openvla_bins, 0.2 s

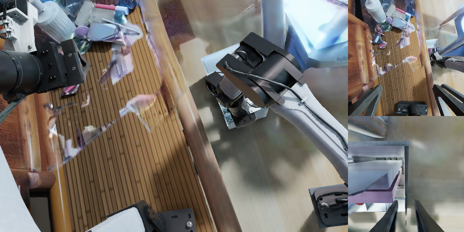R 242 4 992, 38 27 88, 27 88 -39, 32. L -201 -77 512, 17 -15 97, 95 -23 -20, 92. Camera 1058, -25 -32 -91

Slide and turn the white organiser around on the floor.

129 129 127 128 129 128 89 128 128 128 128 128 128 255
